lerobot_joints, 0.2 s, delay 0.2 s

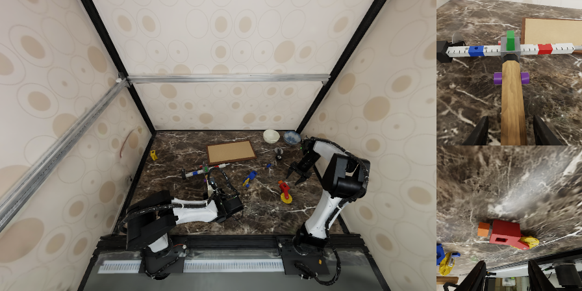R joints -16 117 87 -83 -13 29, 290 -345 75, -30 33 -90, -75 -66 1, 45. L joints -68 97 47 -32 -57 -79, 236 97 82, 81 23 -54, 27 -96 -1, 50. Camera -55 64 799, 63 -1 -77, -1 -100 0
{"right_j1.pos": -15.7, "right_j2.pos": 116.9, "right_j3.pos": 87.1, "right_j4.pos": -82.7, "right_j5.pos": -12.8, "right_j6.pos": 29.4, "right_grip.pos": 47, "left_j1.pos": -68.2, "left_j2.pos": 96.9, "left_j3.pos": 46.6, "left_j4.pos": -31.8, "left_j5.pos": -56.8, "left_j6.pos": -78.9, "left_grip.pos": 53}

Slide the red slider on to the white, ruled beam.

{"right_j1.pos": -19.3, "right_j2.pos": 115.5, "right_j3.pos": 83.9, "right_j4.pos": -77.9, "right_j5.pos": -18.3, "right_j6.pos": 42.6, "right_grip.pos": 46, "left_j1.pos": -68.2, "left_j2.pos": 96.9, "left_j3.pos": 46.6, "left_j4.pos": -31.8, "left_j5.pos": -56.8, "left_j6.pos": -78.8, "left_grip.pos": 53}
